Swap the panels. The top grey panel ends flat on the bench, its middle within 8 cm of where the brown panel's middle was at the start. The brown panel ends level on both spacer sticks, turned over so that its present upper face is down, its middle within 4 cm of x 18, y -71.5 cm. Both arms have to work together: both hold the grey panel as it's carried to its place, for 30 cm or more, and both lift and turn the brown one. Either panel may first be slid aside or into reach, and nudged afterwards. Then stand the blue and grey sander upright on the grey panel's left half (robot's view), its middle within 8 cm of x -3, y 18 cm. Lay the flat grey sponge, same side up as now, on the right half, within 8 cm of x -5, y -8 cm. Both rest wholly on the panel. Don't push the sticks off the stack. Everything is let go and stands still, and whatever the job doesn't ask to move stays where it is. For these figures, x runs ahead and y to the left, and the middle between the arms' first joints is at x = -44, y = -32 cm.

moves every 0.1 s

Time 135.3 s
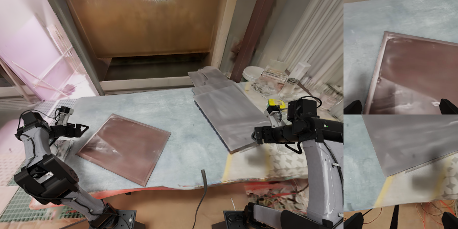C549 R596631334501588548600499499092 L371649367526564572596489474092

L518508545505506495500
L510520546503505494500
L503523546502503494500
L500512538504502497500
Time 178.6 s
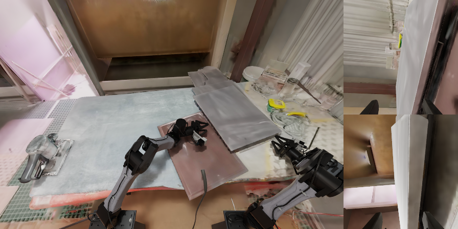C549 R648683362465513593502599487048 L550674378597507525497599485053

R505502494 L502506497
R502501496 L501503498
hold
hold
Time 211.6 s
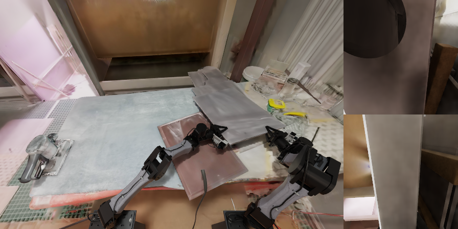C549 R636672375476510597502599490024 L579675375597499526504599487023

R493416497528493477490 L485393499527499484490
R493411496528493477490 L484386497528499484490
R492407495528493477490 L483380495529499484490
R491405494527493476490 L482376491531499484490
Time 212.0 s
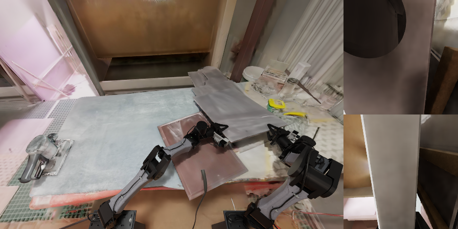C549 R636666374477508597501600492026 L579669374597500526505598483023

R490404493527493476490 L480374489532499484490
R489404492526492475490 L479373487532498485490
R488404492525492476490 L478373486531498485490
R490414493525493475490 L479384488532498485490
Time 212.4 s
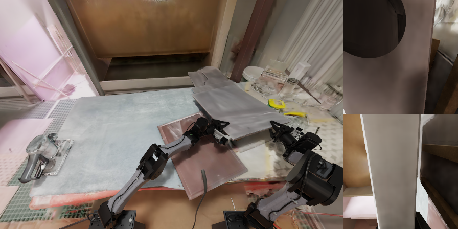C549 R634656373476507597500600493027 L577660372596501527504598482023

R493424495525493475490 L481394491532499484490
R495433497525494474490 L483404493532499484490
R495439498524494475490 L484409494532499484490
R495440497524494475490 L485410493531500485490
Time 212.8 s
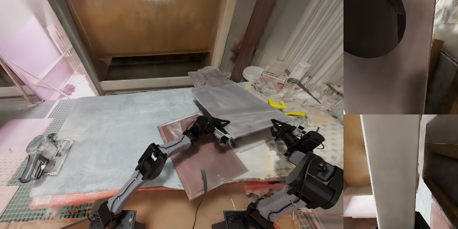C549 R634653373475507597500600493027 L577657372596500527504598483023

R495440497525494475490 L485410493532500485490
R495439497525494475490 L485409493532500484490
R495439498525494475490 L485409493532500484490
R495439497525494475490 L485409493532500484490
R487438491525493475490 L477407485532499484490
R479437485526493475490 L468406478532498484490
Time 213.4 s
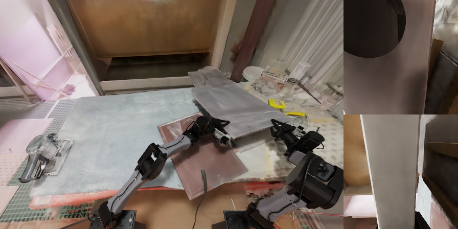C549 R633653372474507596500600493027 L576657371596501528504598482023

R471436479526492476490 L460404471531498484490
R469435475526494476490 L458403468532499483490
R469435474526494476490 L458404465532499482490
R468438474526493476490 L457407463532498482490
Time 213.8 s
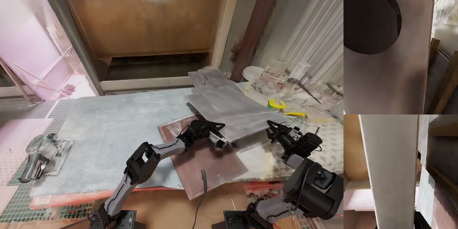C549 R623649367469505595499600494028 L566653363595502532505598481023

R467443475524493477490 L456411461531497483490
R467449476523493479490 L454415461529497484490
R465454478521493480490 L453420460528496485490
R465459479520492482490 L452425459526495485490
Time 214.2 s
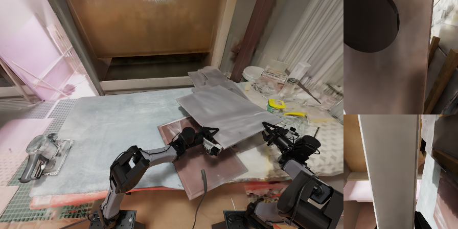C549 R611644360462504593500600496029 L554649353592500538507598482023

R463463481519491483490 L450430458525494486490
R461467483519490484490 L450434457524493487490
R459472486518489485490 L450439458522490488490
R458475489517487486490 L451444457521489489490
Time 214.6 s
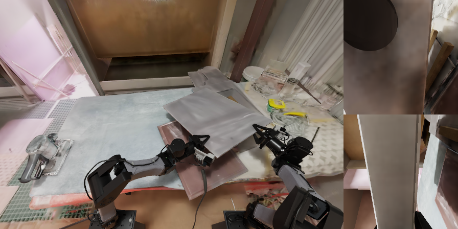C549 R595642355451503587500600496029 L540646341587501549509598482023

R459479495516485487490 L454448460519486489490
R460482499515483488490 L456452465518484490490
R460486505514482489490 L460455471517483491490
R460487510514482490490 L462456477516482491490
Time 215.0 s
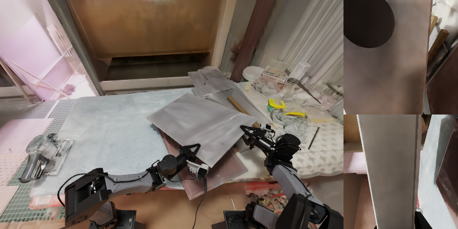C549 R579643354436505577500600494030 L527647330577502564513597482023

R459485518514482491490 L461455485516482491490
R456484526514480491490 L461454491515480491490
R453486532513479492490 L460455498514479492490
R453490534512478493490 L461458502513479492490
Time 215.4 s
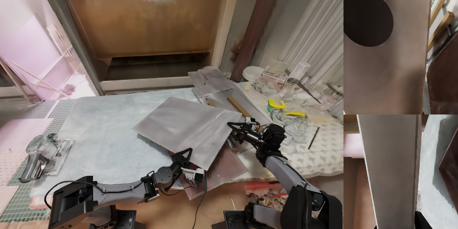C549 R564641359423507563504600494030 L517646326564501577518597484023

R453496534511478494490 L461461505511479493490
R452501534509478494490 L461464506510479493490
R451504532507478495490 L461467507509479493490
R450507530506478495490 L459469508508479493490
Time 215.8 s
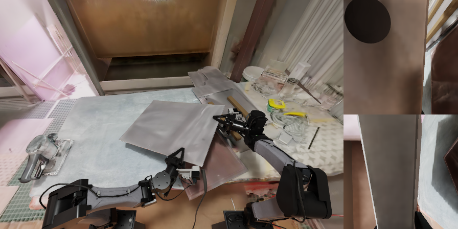C549 R547640369413510547508599493030 L508646327547500588524596487024

R450510527506478495490 L458471508507479492490
R450512525505478496490 L458474507506480492490
R451514521504477496490 L458477506505481492490
R452516518504477496490 L458479505505482492490
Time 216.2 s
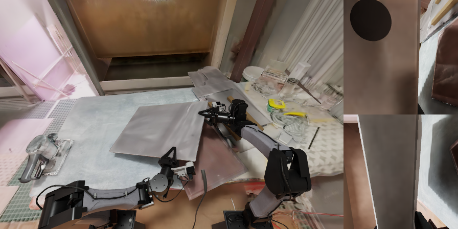C549 R529641376407517532514599491030 L499646328531500595530595490024

R454517515504477496490 L459482504505484492490
R455519511503477497490 L460485504505485492490
R460521507502478497490 L462487504506488491490
R464522505502480498490 L463489504506490491490
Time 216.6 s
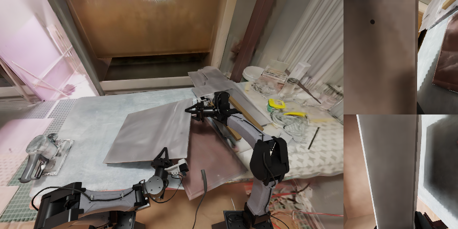C549 R512641380405525519524597492030 L489648329518499598539592494024

R472524502502482498490 L468496504506495492490
R478524501501484498490 L473502504506499492490
R486523499501485500490 L481505504505501495490
R492521499501486501490 L488507504504503497490
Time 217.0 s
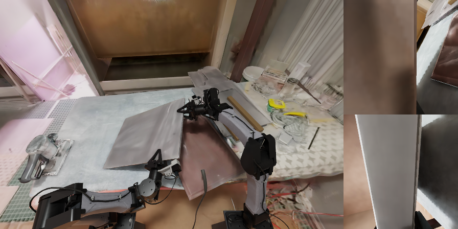C549 R504642381407533514532595494029 L482651329516496599546589496024

R498520499500488503490 L495511503501504499490
R499520500500489503490 L498519503498505501490
R499520501500489503490 L500526502496505503490
R499518501501490503490 L502533502494506504490
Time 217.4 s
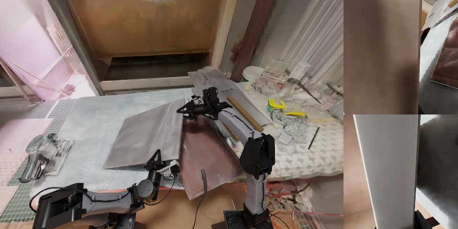C549 R503642380407535513534594494028 L482652328517495598547588496024

R498516501501490503490 L503541500492507505490
R497514502502491504490 L504550499489508507490
R497514502502491504490 L503549500490508508490
R497513503502491505490 L503548500490507508490
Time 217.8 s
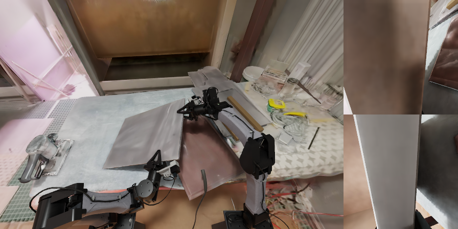C549 R504643380408536513535593493028 L482652328519496598548588495023

R497512503502491505490 L502547500490507508490
R496512503502491505490 L502547500490506508490
R496512503502491505490 L502547500490506508490
R497512503502491505490 L502547500490506508490
R497512503502491505490 L502547500490506508490
R497512503502491505490 L502547500490506508490
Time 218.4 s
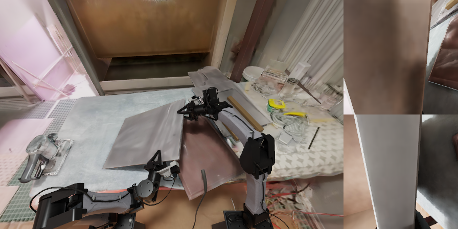C549 R504644380408537513536593493027 L482653328519496598548588494023

R496510503502491506490 L501545500490506508490
R496508503502490506490 L501544500490505508490
R495507502502490507490 L501543500491505508490
R495505502502491507490 L501541500491505507490
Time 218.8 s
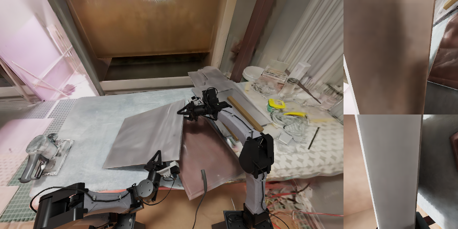C549 R504645380408538513537593493026 L482654328520497598547588493023

R495504501502491507490 L501540499491505507490
R495503501502491507490 L501539499491504507490
R495503501502491507490 L501539499491504507490
R495503501502491507508 L500534501493503507508
R495503501502491507500 L499528502495502508500
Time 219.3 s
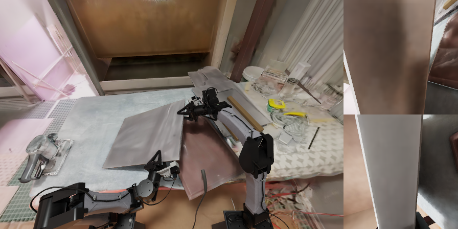C549 R504645381408538513537593493026 L482654328520497598547588493023

R495503501502491507500 L499528502495502508500
R496503500502492507500 L500528501494502507500
R497502499502493506500 L501527501494503507529
R498501498502494505500 L501526500495503507529
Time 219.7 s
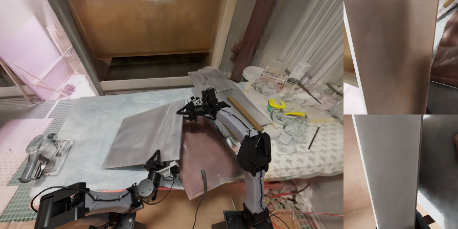C549 R503647382407535510535594494027 L482655329520497598546589493043

R498499497502495504500 L501525500495503506516
R498497495502495503500 L502524500495503506500
R498496495502495503500 L502523500495503506500
R498496494502495503500 L502523501495503506500
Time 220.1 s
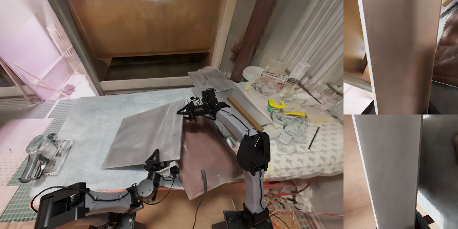C549 R503647382407534509534594494027 L482655329520498598545589493051

R498496494502495503500 L502523501495503505500
R498496494502496503500 L502523501495503506500
R498496494502496503500 L509516490495507506500
R498496494502496503500 L515508479495511506500
R498496494502496503500 L520503470495515507500
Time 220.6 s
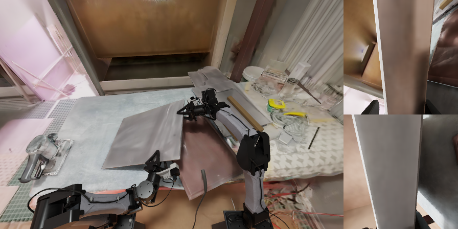C549 R503647382407534509534594494027 L483653325524498597545589491051

R498496494502496503500 L524502465496517507500
R498496494502496503500 L525507466495516509500
R498496494502496503500 L526510465495516510500
R490502495502497503500 L526507465496516510500
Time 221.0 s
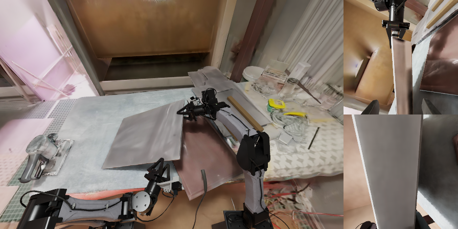C549 R503647382407534509534594494027 L489650313540499592540590483051

R482509495503499502500 L526504464496516508500
R475516498503501502500 L519507476497511507500
R467521499503503500500 L513510488497507506500
R458526497502504499500 L507513497497503506500
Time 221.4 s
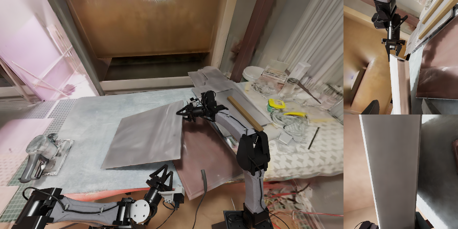C549 R502651384406532513532595496026 L493649306548501588535591480051

R450532496501504497500 L506512498497503505500
R445542494500504497500 L507510498497503503500
R444549495499505496500 L507508498497503502500
R446554497498507496500 L507508498497503502500
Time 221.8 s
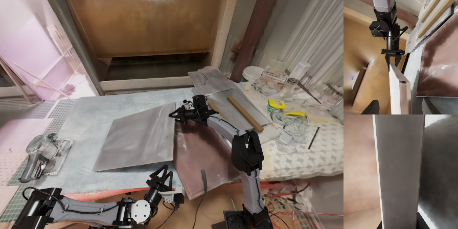C549 R490656384406531515532595500025 L493649306548502588534592480051

R448554500497509496500 L507508498497503502500
R451554504497511496500 L507508498497503502500
R452553507498513497500 L507508498497503502500
R453550509498514497500 L507507498497503501500
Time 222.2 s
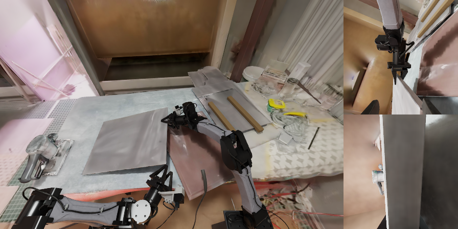C549 R478669385407532518532595499025 L493650306548502588533592480051

R453546511499516498500 L507507498497503501500
R453541512499517498500 L508507498497503501500
R453538515499518499500 L508507498497503501500
R457538516498519498500 L507507498497503501500
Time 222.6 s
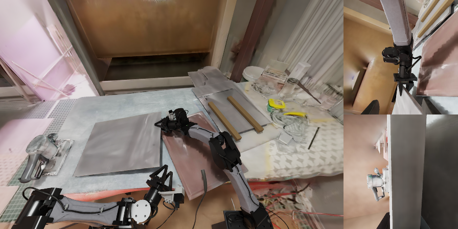C549 R466679386407530521531595501026 L493649306548502588533592480051

R462539517497520498500 L507507498497503501500
R468538518496521497500 L508508498497503501500
R472536519496522497500 L508507498497503501500
R476535520496522496500 L508507498497503501500
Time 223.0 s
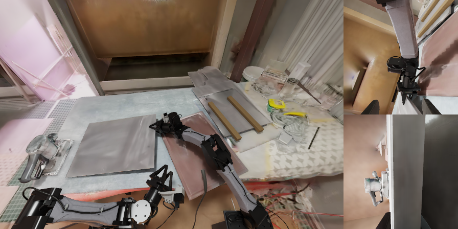C549 R458686388407527523528596501027 L493649306548502588533592480051

R479534520496523496500 L508508498497503501500
R486529518496522495500 L508508498497503501500
R491525516495522495500 L508508498497503501500
R495521516495521495508 L508508498497503501500
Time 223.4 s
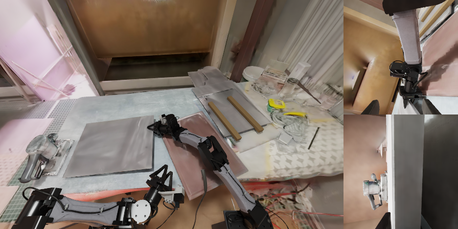C549 R454689388407526524528596502028 L493649306547502588533592480051

R496521516495520495500 L508508498497503501500
R496521516495520495500 L507508498497503502500
R496520515495520495500 L506508498498503502500
R496519515495520495500 L505506498499503502500
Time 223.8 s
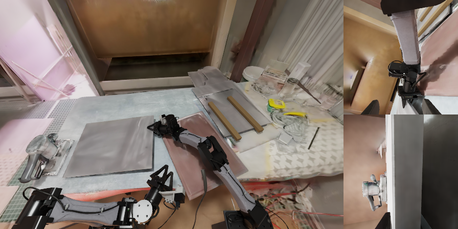C549 R454690389407527525528596501028 L493650306547503588533592478051

R497518515495520495500 L505505498499503501500
R497518515495519495500 L505505498499503501500
R497518515495519495500 L504504498499503501500
R497518515495519495500 L504504498499503501500
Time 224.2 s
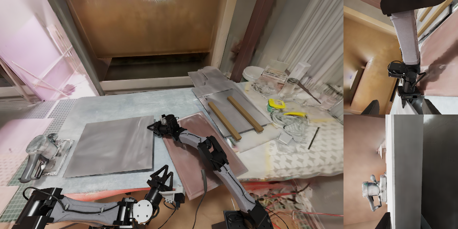C549 R454690389407527526528596501028 L493650306548504588533592478051

R496518515495519495500 L504504498499503502500
R497518515495519495500 L504504498499503501500
R497518515495519495500 L504503498
R496518515495519495500 L504502498
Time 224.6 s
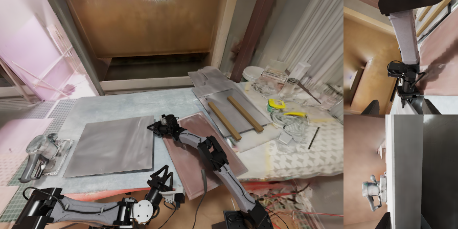C549 R454690389407527526528596501028 L493651306548504588533592478051

R497518515495519495500 L504502498
R497518515495519495500 L504502498
R497518515495519495500 L504502498
R497518515495519495500 L503502499
R497518515495519495500 L502502499
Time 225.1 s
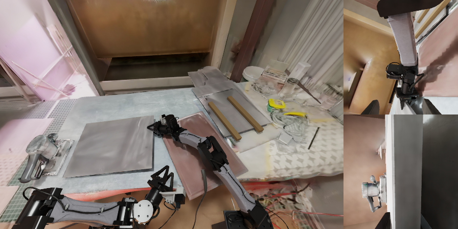C549 R454690389407527526528596501028 L494651306549505587532592477051

R497517514495519495500
R498516514495518496500
R499516514495518496500
R499516515495518496500
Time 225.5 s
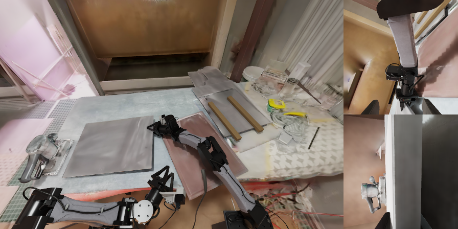C549 R454691389408527527529596501028 L494651306550505587532592477051

R499516514495517496500
R499520521494517493514
R499525527492517491507
R500528529492516489509
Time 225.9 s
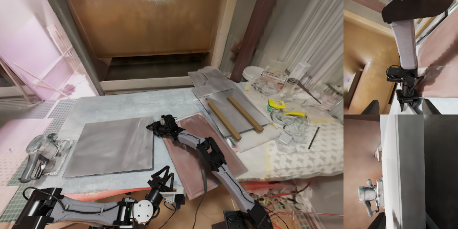C549 R452694391409531528531595497040 L494651306550505587532592476051

R504526528492516488500
R510525522492515487511
R516531518491515485507
R519538514491515483509
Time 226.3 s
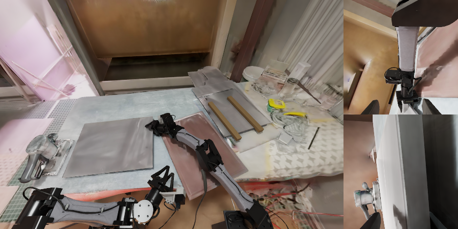C549 R451695393411536527536593493054 L494651306550505587532592476051

R522547511490515482506
R525553510489515481507
R528561509487515479500
R532567508486516477500
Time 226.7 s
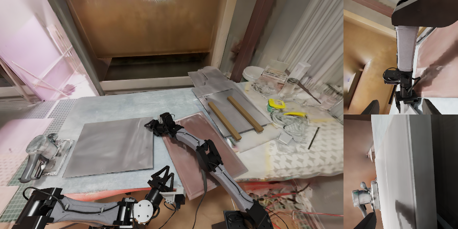C549 R451695392411538527538592494062 L494651306550505587532592476051

R536573507484516475500
R540575507483516474500
R544577507482516472500
R547579505481516472500
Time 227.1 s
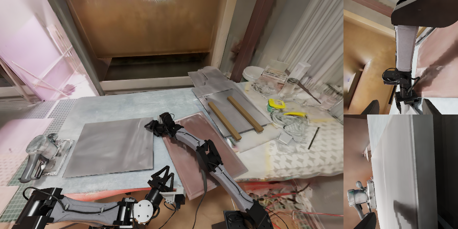C549 R451695391413541526541591495063 L494651306550505587532592476051

R549581504480517471500
R553585503479517471500
R557589501477518470500
R562594499476518468500
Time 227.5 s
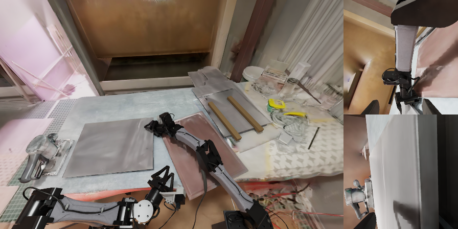C549 R451696391413542525543590497062 L494651306550505587532592476051

R567598496474519467500
R572602495472519466500
R576606493471520465500
R581610492471520465495
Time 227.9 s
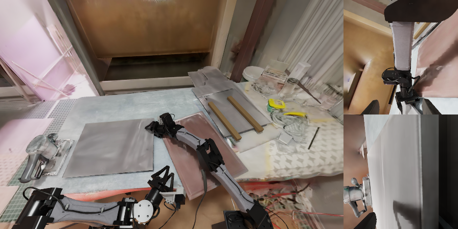C549 R453696389413544524545589497061 L494651306550505587532592476051

R586614489470520464495
R592609489469520464500
R598603489469521464500
R599590491469522466500
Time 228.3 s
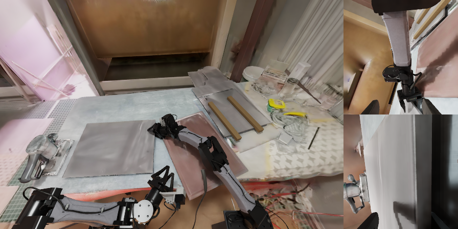C549 R458697385414547522547588496057 L494651306550505587532592476051

R597576494470522469500
R592562499471523472500
R585549503474523475500
R572542500477520477500
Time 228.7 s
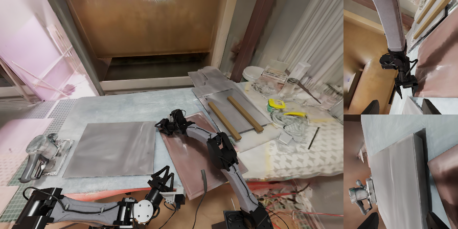C549 R471686390415546526545589488057 L494651306550505587532592476051

R557546489476516478500
R548569482474514476500
R545590481473514473500
R545606482472515470500
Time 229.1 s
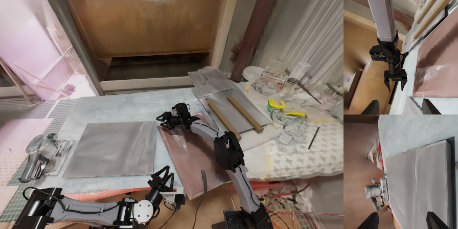C549 R473673390413540527539592490057 L494651306550505587532592476051

R545610484472515470500
R545607486473515470500
R545605487473515470500
R544605487473515470500
R544604487473515470500
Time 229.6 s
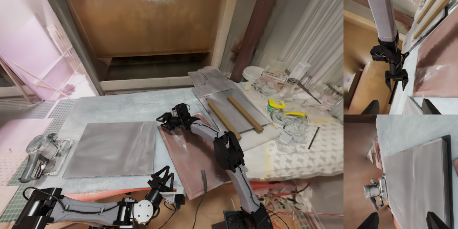C549 R473675389413541527540591489057 L494651306550505587532592476051

R544604487474515470500
R544603487474515470500
R544603487474515470500
R544603487474515470500
R544603488474515470500
R544603488474515471500
R544603488474515471500
R544603487474515471500
R543603487474515470500
R543603487475515470500
R544603488475515470500
R544603489475515470500
R544603489475515470500
R544603488475515470500
R544603488475515470500
R544603488475515470500
R544603488475515470500
R558592484482514471500 L501508490501501504500
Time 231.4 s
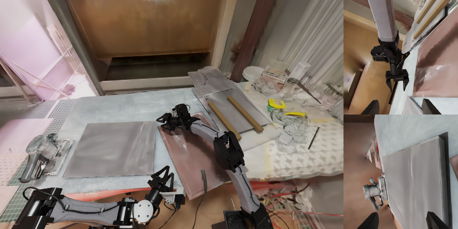C549 R474677388413543525541590486057 L494651306550505586531592476051

R569578479491512473500 L501516481501502507500
R576553480502510476500 L502523473501503509500
R574514492515508481500 L499525473501501510500
R570495500523507484500 L496526476502500510500
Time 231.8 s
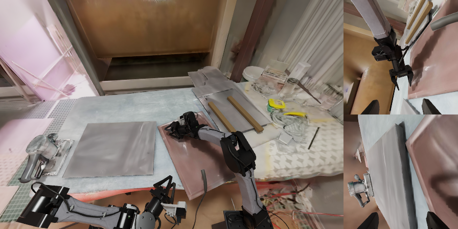C549 R488683379417548527548587491057 L497658296557509582521594475051

R568497499524506483500 L495527478502499511500
R567512496521505481500 L495529480503498511500
R568525496517505479500 L496530481503498510500
R568531496515505479500 L497530483503498509500
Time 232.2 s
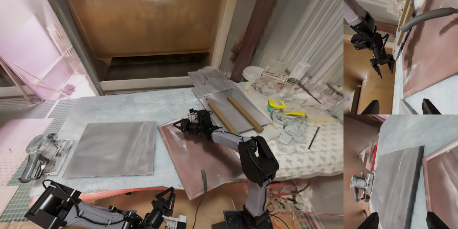C549 R503669378417538540549585521057 L497669287559515579508597476051

R567532496514504480500 L497529485503498508500
R566532495514503480500 L498526490504498507500
R565532495514502480500 L500523493504498505500
R565533494514502480500 L502517496503497503500
